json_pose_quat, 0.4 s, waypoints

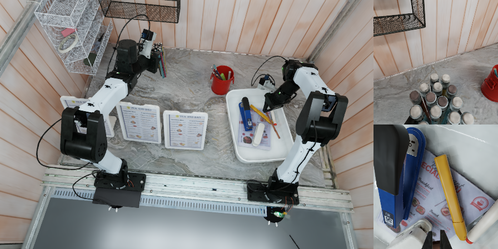R 349 -284 83, -8 27 -96, 46 -85 -28, 9. L 459 196 259, 85 -41 -33, -43 -90 1, 31. Camera -188 38 921, 46 2 -89, 8 -100 2
{"right": {"position": [0.349, -0.284, 0.083], "rotation": [0.143, -0.961, -0.238, 0.006], "gripper": 0.009}, "left": {"position": [0.459, 0.196, 0.259], "rotation": [0.132, 0.795, -0.175, 0.565], "gripper": 0.031}}

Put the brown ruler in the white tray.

{"right": {"position": [0.346, -0.288, 0.058], "rotation": [0.135, -0.964, -0.227, 0.017], "gripper": 0.003}, "left": {"rotation": [0.133, 0.795, -0.176, 0.565], "gripper": 0.000}}
